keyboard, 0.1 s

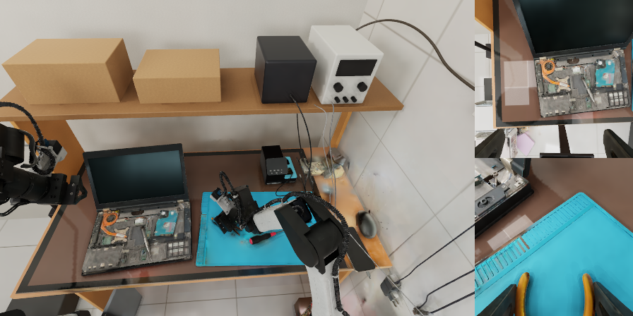R -50 806 494, -58 68 45, 61 0 79, 73. L -429 504 365, -2 88 47, 100 0 3, 94. Camera 822, 1 71 70, 100 -2 0

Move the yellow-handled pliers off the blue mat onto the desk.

R> d1 r8 s1 x10
